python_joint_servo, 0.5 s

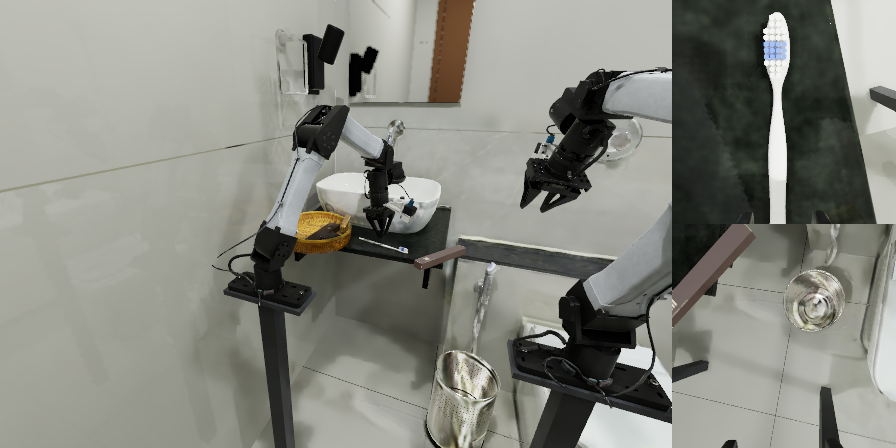R joints 14 63 70 -72 -7 8, 228 -230 225, 37 22 -90, 17 -97 -17, 39. L joints -23 121 93 -63 10 82, 355 127 48, -7 -15 -99, -96 27 3, 28. Camera -502 -73 429, 86 36 -38, 39 -92 0
right.servo_j([0.246, 1.108, 1.214, -1.249, -0.122, 0.131])
right.gripper.move(0.039)
left.servo_j([-0.400, 2.110, 1.625, -1.091, 0.171, 1.433])
left.gripper.move(0.028)

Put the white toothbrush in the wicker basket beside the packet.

right.gripper.move(0.040)
left.servo_j([-0.406, 2.134, 1.555, -0.977, 0.170, 1.433])
